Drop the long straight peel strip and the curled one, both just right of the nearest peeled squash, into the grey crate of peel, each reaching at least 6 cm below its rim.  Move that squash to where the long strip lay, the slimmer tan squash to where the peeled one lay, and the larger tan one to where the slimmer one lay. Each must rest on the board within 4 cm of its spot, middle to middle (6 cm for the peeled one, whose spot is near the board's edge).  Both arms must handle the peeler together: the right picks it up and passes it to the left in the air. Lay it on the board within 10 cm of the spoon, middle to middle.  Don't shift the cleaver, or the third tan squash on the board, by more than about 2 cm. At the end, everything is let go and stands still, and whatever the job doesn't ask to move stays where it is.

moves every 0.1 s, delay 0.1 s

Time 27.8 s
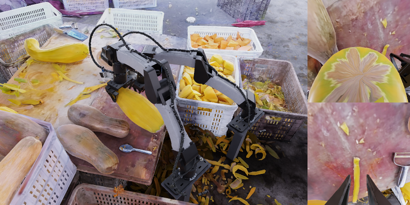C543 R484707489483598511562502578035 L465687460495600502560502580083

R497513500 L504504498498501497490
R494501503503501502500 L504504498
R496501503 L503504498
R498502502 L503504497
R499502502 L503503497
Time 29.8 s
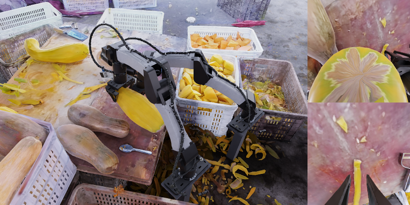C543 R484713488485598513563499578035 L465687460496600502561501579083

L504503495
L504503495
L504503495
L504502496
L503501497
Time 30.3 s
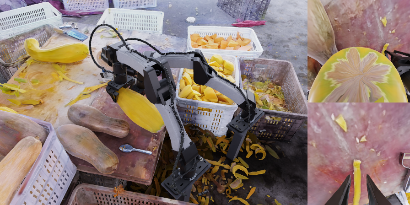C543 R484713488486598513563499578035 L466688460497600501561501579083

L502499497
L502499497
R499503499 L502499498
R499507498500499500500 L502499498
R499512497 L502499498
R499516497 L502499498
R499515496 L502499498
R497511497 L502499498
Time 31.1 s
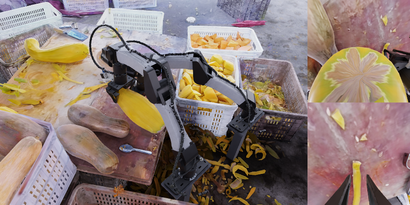C543 R484716487487598513563498578035 L466688460497600501561501579083

R496509497 L502499498
R498510498 L502499498
R498507498 L502499498
R498506498 L502499498
R498505498 L502499498
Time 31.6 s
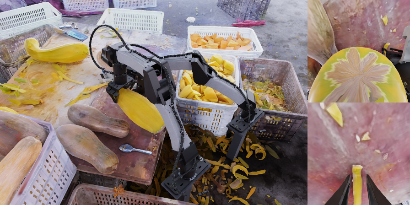C543 R484720487487598513563498578035 L466688460497600501561501579083

R499504498 L501498498
R500503498 L501498498
R499501498500499501495 L501498498
R499500498500499501495 L502498498
R500500498500499501495 L502498498
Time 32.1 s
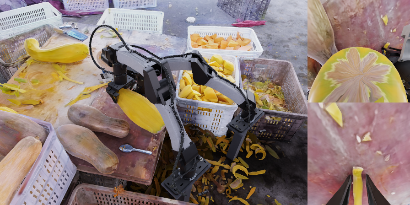C543 R483721487486598513563499578032 L466688460497600500561501579083

R500500498500499500495 L502498498
R501500498500499500495 L501498498
R502500499500499500495 L501498498
R502500500500499500495 L501498498
R502500500500500499495 L502498498
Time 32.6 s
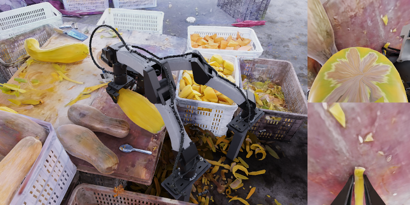C543 R483721486485598513562500578023 L466688460497600500561501579083

R503500501500500499495 L502499499
R503500501500500498495 L502499498
R503500501500500499495 L501499498
R502500501500500499508 L501499498
L502499498
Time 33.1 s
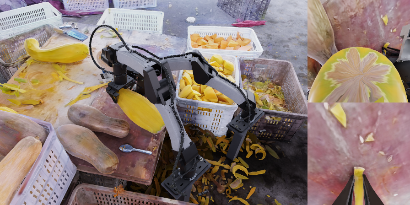C543 R483721486484598512562500578021 L466688460497600500561501579083

L502499499
L501499498
L501499498
L501499498
L502499499
L502499499
L501499498
L501499498
L501499498
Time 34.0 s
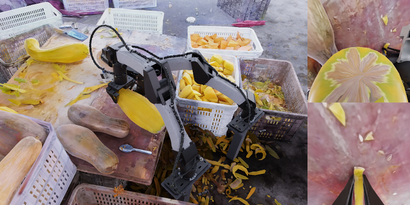C543 R483721486485598512562500578021 L466688460497600500561501579083

R498500500 L502499499
R497500500 L502499499
R498500500 L501499498
R498495501 L501499498
R498491500 L501499498
R499478501 L502499499
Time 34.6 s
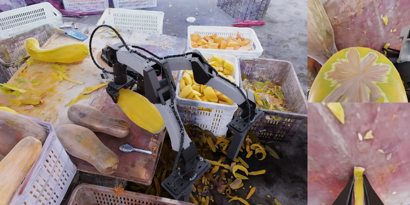C543 R484721486486598512562499578021 L466688460497600500561501579083

R499467502 L501499498
R506455506 L501499498
R514449509 L501499498
R526449516500501498500 L502499499
R534444523500503499500 L502499499
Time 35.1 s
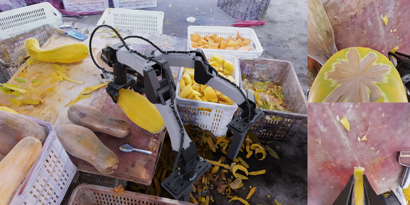C543 R485709487486598512562499579021 L466688460497600500561501579083

R544447530500506501500 L501499498
R550449533500508503500 L501499498
R555459536501509505500 L501499498
R552468540502511507500 L502499499
R552477541502511507500 L502499499
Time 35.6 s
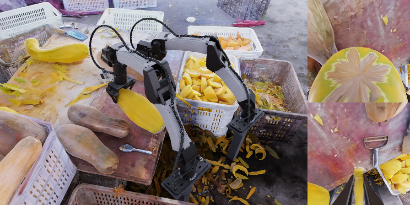C543 R506695499493599512569496572021 L466688460497600500561501579083

R550480543502511508500 L501499498
R551481542503511508500 L501499498
R551480541503511508500 L501499498
R552479540503511508500 L502499499
R552480540503511507500 L501499498
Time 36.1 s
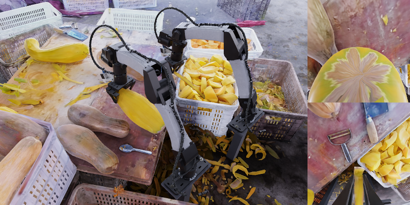C543 R531691517495599514582496558021 L466688460497600500561501579083

R554482539502510506500 L501499498
R554483537502510506500 L501499498
R555484535502509506500 L502499499
R556484534502509505500 L502499499
R557485532502509505500 L501499498
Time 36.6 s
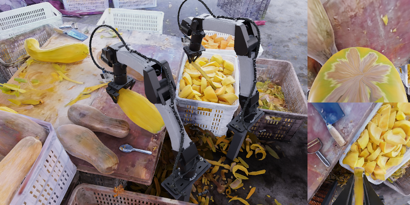C543 R554688532497599516590496543021 L466688460497600500561501579083

R558487530502509505500 L501499498
R560490525502509505500 L502499498
R561491521502509504500 L502500499
R562493518503508504500 L501500498
R561493517503508504500 L501500498
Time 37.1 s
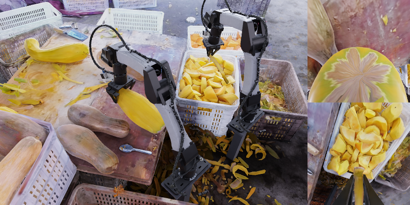C543 R584686547500599516597496523021 L466688460497600501561501579083

R562496515504508504500 L501500498
R563496515504509504500 L502500499
R564499513504509504500 L502500499
R564500514505509504500 L501500498
R564502515505508503500 L501500498
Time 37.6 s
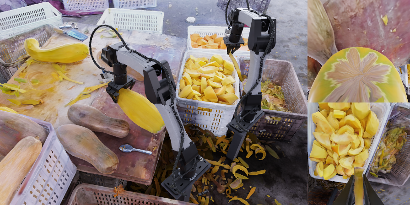C543 R614687553502599516600497506021 L466688460497600501561501579083

R563505517504508503500 L501500498
R563507520504508503500 L502500499
R564506522504508503500 L502500499
R565504522505509503500 L501500498
R565503521505509502500 L501500498
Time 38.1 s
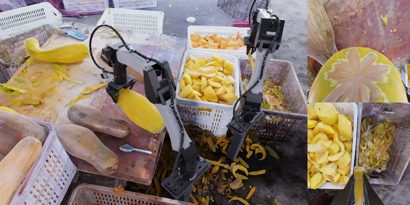C543 R644690557505599515599497489021 L466688460497600501561501579083

R561509517504508502500 L501500498
R556514515503507503500 L502500499
R547522512502506503500 L502500498
R541528512502505503500 L501500498
R531536511502503503500 L501500498
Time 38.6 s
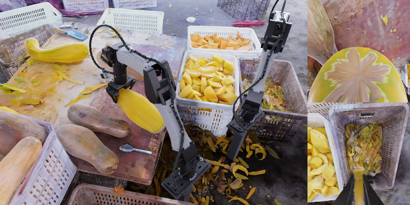C543 R670697562507599515597497475021 L466688460497600501561501579083

R527541513504502502500 L501500498
R522548514505500502500 L502500498
R519553514506499501500 L502500498
R516560512505499501500 L502500499
R514563511505499501500 L501500498
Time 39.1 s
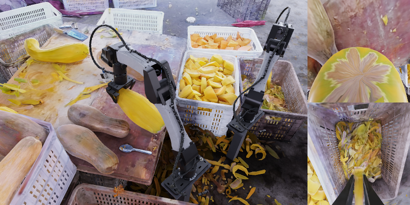C543 R680715563507599513596497472021 L466688460497600501561501579083

R513553512506499501500 L501500498
R512541512506499501500 L501500498
R508522511507499501500 L502500499
R505510510506499501500 L502500499
R501503508506499501519 L502500498
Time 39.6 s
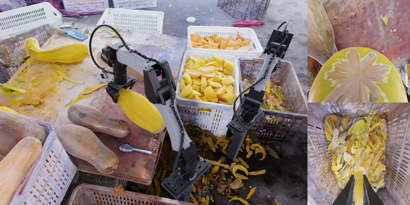C543 R684732564506599513596498472021 L466688460497600501561501579083

R500502506505500501519 L501500498
R499502505504500502511 L501500498
R498502504503500502500 L502500498
R499501503503500502500 L502501498
R499501502 L502501498
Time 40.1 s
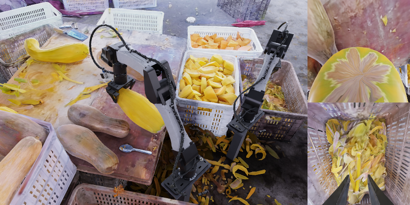C543 R685733566506598517596498472039 L466688460497600501561501579083

L502501498
L502501498
L502501498
L502501498
L502501498
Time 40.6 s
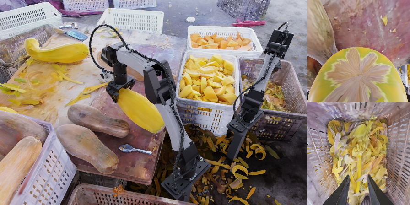C543 R684733566505598518596500472039 L466688460497600501561501579083

L501501498
L501501498
L502501498
R498491499500499500500 L502501498
R496483498501497500500 L502501498
R491462497503494501500 L502501498
R486440497505491501500 L501501498
R483419498509488501500 L501501497
R480411499510486500500 L502501498
R469421494510485502500 L502501498
